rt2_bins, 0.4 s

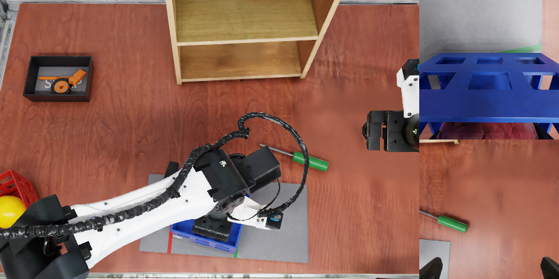R 300 -311 211, 42 0 -91, 1 -100 0, 93. L 178 2 85, 2 -1 -100, -96 27 -2, 71. Camera 22 22 855, 37 0 -93, 0 -100 0

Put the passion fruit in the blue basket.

0 128 128 128 128 128 128 0 128 129 120 128 128 128 175
